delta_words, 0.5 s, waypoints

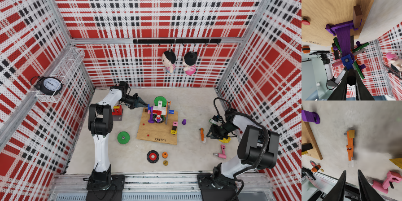R 382 810 373, -37 93 5, 92 37 -14, 29. L -45 720 561, 88 48 -2, 16 -26 95, 17. Camera 880, 0 77 64, 100 0 0

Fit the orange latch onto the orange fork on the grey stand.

R left 9 down 20 away 1 tipaway 0 close 1 L left 3 away 2 ccw 1 close 17
